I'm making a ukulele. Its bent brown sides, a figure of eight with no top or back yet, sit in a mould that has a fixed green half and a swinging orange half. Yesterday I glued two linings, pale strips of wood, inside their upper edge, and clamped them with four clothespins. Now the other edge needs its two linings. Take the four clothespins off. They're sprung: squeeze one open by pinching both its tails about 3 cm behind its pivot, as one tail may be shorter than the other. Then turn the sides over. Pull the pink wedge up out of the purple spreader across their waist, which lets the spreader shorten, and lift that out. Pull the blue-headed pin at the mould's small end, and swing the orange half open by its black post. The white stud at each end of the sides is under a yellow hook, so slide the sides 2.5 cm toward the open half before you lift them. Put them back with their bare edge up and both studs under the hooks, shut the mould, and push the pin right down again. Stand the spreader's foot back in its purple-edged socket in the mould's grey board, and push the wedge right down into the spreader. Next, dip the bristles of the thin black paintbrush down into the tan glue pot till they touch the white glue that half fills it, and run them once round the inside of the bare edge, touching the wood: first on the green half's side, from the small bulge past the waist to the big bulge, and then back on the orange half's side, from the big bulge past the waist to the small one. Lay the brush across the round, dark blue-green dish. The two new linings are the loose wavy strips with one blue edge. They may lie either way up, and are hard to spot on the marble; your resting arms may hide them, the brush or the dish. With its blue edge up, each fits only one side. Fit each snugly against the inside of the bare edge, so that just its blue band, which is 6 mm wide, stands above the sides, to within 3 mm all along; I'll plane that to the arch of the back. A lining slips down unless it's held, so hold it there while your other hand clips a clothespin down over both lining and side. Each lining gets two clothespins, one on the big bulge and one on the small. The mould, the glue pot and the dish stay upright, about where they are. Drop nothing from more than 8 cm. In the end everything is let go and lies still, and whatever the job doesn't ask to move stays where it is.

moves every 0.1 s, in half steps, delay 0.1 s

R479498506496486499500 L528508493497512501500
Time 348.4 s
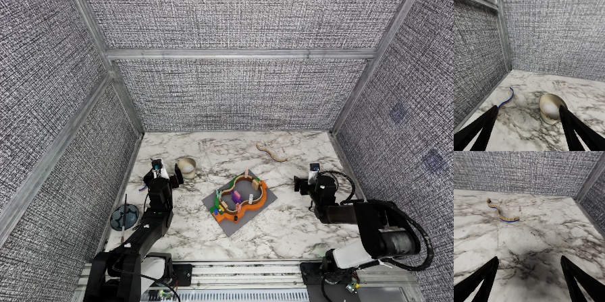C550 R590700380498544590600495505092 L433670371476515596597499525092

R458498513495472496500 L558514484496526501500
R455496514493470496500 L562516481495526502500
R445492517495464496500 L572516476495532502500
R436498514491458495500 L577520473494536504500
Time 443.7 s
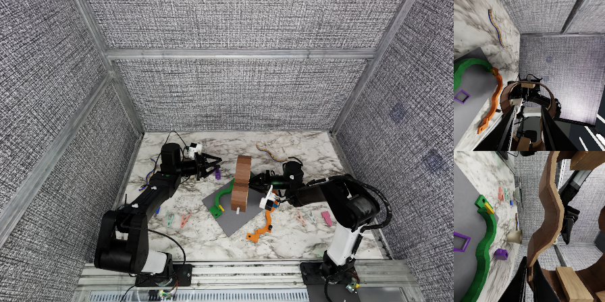C550 R517679358400505498495400499008 L493656366593517532516401505037

R508514494 L539444467512532479500
R507518498 L529454472512526483500
R508522501494502500493 L524454474513522486500
R506520500494504500493 L519454475517520489500
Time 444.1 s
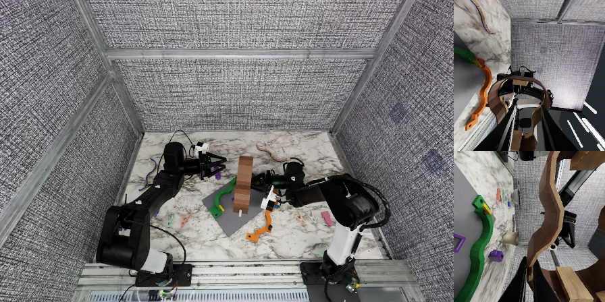C550 R518679357400503496497400498008 L498653363597510521508401506037

R504512501 L521456476516520491500
L518460479516518491500
L517458481516518491500
L515460482516516491500
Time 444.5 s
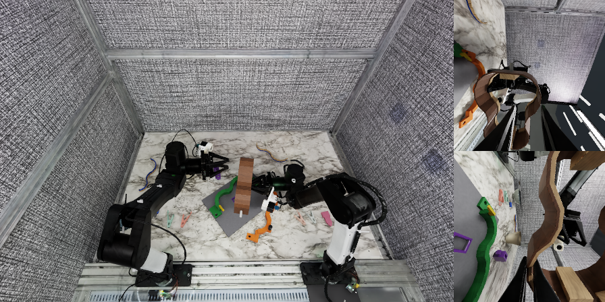C550 R518680357400503497497400499008 L500651361599506513506400506037

L515458482515516493500
L513460481517514493500
L509464486517510493500
L506470489516508495500
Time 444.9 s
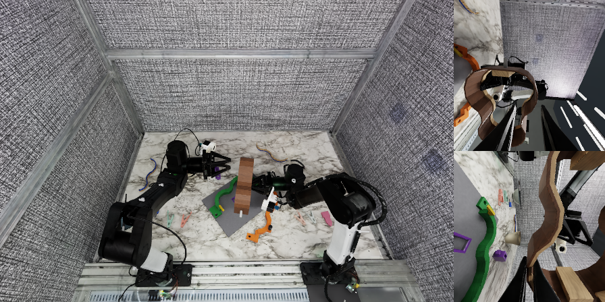C550 R518680357400503497497400499008 L502648359600504508504400505037

L504474493516506495500
L504476493516504497500
L504476495516504497500
L504476495516504497500
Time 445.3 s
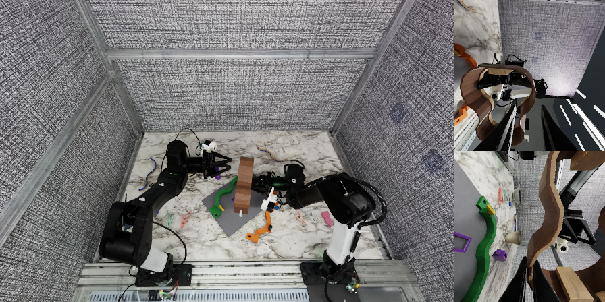C550 R518680357400503497497400499008 L502648359600504507503400505037

L502478494516504497500
L501486496511502498500
L501492498507500498500
L501496498
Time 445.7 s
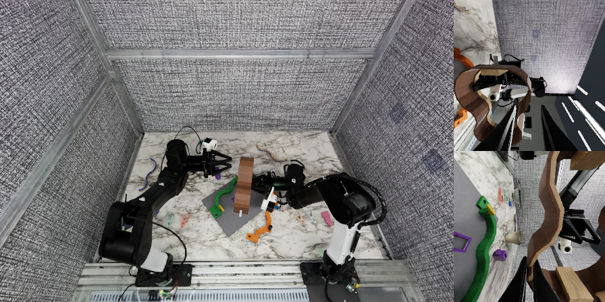C550 R518680357400503497497400499008 L502645359600502506502400499037

hold
hold
hold
hold
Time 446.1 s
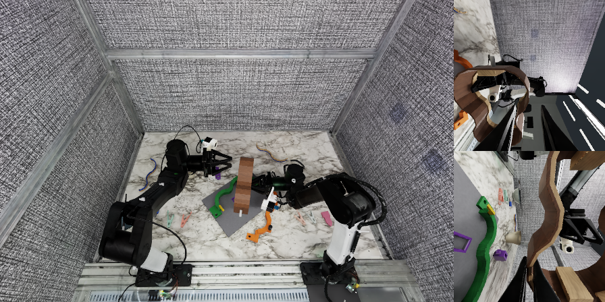C550 R518680357400503497497400500008 L502645358600502505502400498037

L517502500498500499500
L532502498
L542502500500502500500
L538502507
L525502515
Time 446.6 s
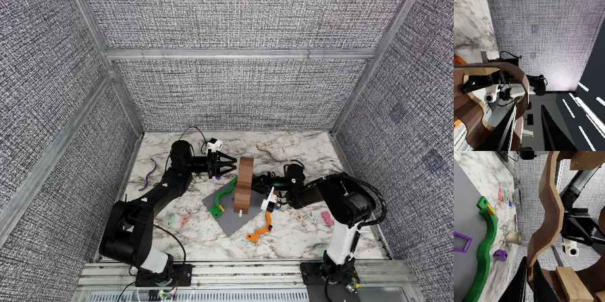C550 R518680357400503497497400500008 L508645356600501502501400497037

L520504515
L518504515
L520506515
L520504515
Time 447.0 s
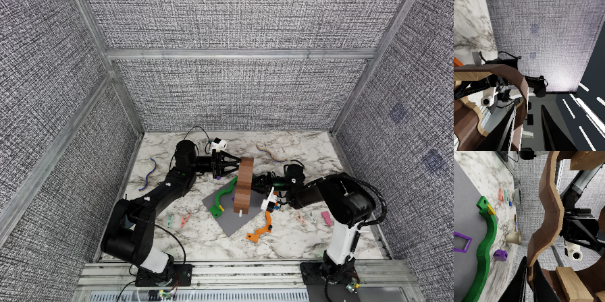C550 R518680357400503497497400500008 L511644356600501502501400497037

L518504515
L516504514
L512506515
L506508515
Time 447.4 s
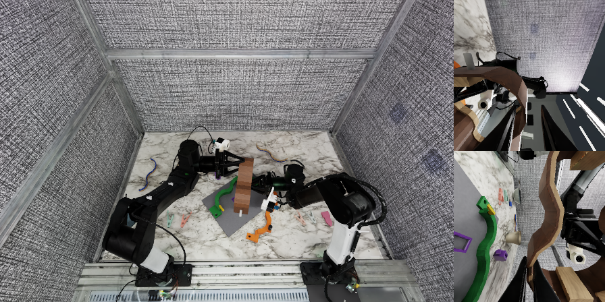C550 R518680357400503497497400500008 L514644356600501502501400497037

L504508514
L502508511
L502508511
L502508511
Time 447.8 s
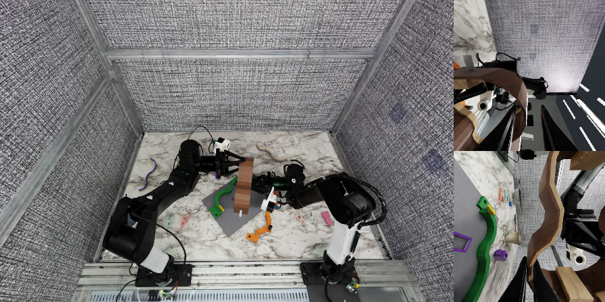C550 R518680357400503497497400499008 L514644357600501503501400497037

L503506510498498499463
L502504507500500500463
L501500503500500500483
hold
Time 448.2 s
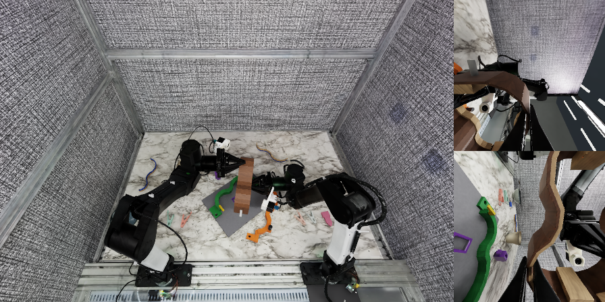C550 R518680357400503497497400500008 L514645358600501504501400497004

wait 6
R500500500501500498527
R500500500501500498527
R500500500500500500520
hold
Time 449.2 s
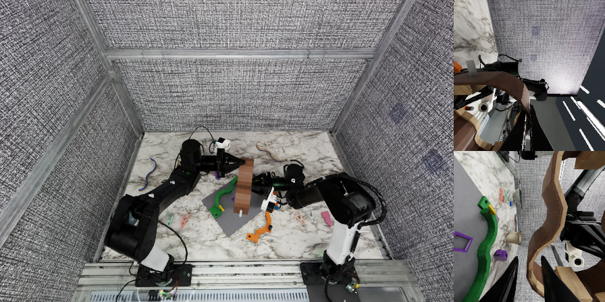C550 R518681357400504497496400499033 L515645358600502504502400499004

R500496500
R500496500
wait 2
R530496500
R561496502
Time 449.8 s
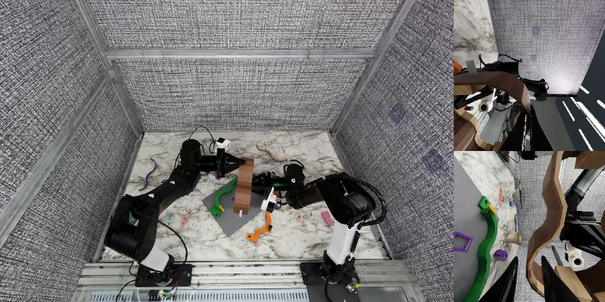C550 R519681358400503498497400499033 L515645358600502504502400499004

R572496499
R576494494489502496500
R570492488480504495500
R553494488468510493500
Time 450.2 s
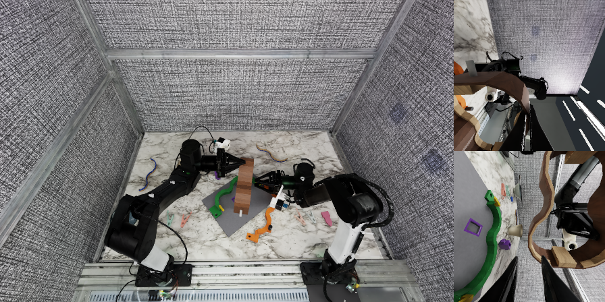C550 R531679361400504503496400503033 L515645358600502504502400498004

R537504491459514490500
R522514493451516489500
R519518494447522488500
R523524500445526487500
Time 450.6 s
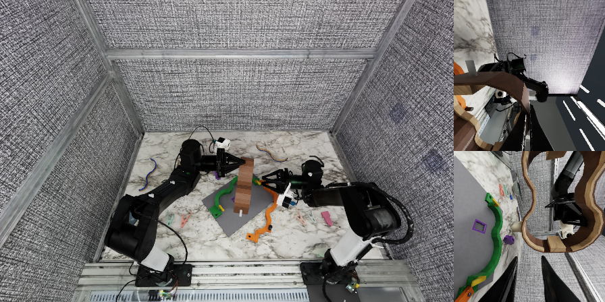C550 R536677361401508510493402518033 L515645358600501504502400498004

R524526498441528486500
R526526498441530486500
R527526496441530486500
R529526495441530486500 L525512508505492510496
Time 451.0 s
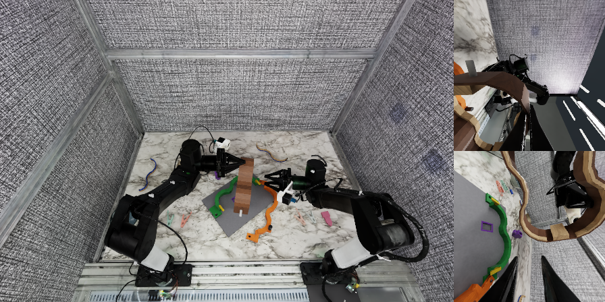C550 R539677361404518521492409541033 L515645358600501504502400498004

R530528493441530486500 L553524518507484522496
R523524493455522491500 L549524517506486521497
R523518493457522489500 L551542518504484531497
R525514494457524489500 L547566523503482539497
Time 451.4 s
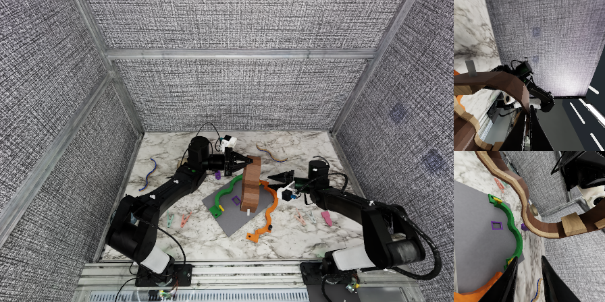C550 R543681360408529528494421561033 L522644358599508507508401490004

R530508493455528489500 L550578519507482549497
R531506490453530488500 L552584509509488554497
R534510486452532486500 L542588500510492558497
R535514485450532485500 L534590499511496559497
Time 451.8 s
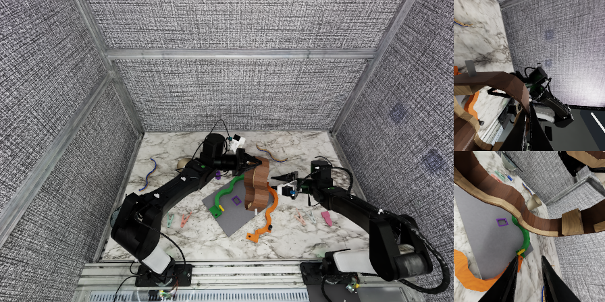C550 R547681360415540534499434575033 L531650360595527515529406484004

R537516479448534484500 L525588494511500559496
R539516478448534484500 L519588488511504561497
R541516472449534482500 L514586484513506560497
R542514470451534483500 L510582478513510560497
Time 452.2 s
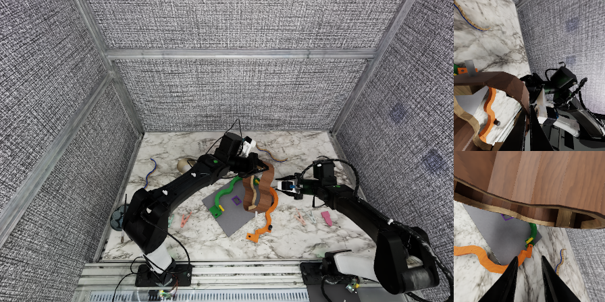C550 R552682358425554538508451587033 L537658359586549517551418475004

R542512464451534483500 L504580476513514560497
R543512460453534482500 L500578475512516557497
R546510459454536480500 L496576473512518557497
R547510457454536480500 L491576470512520557497
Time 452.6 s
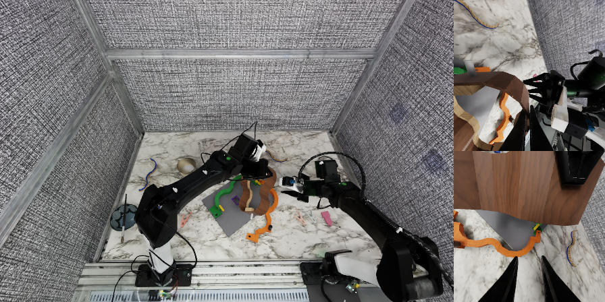C550 R558683354437568537520468593033 L541664357573566516566435463004

R548508453454536480500 L490572469512522557497
R549508449455534478500 L486570468510524556497
R551506444457534477500 L483568469510526556497
R552504442458536475500 L479568468510528556497
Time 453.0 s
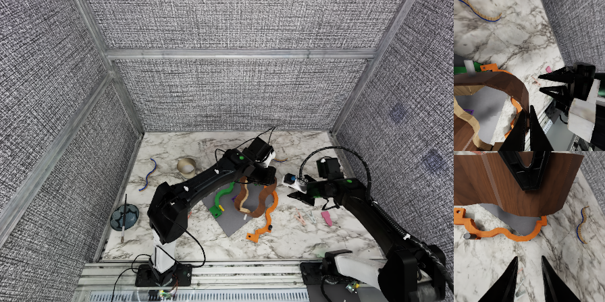C550 R565683349451581532533483593033 L543670354559579515573455449004

R553502438458536475500 L476568466510528556497
R554500436458536473500 L472568465508530556497
R553498432458534473500 L470566464508530556497
R555496426459534471500 L469564468508532556497
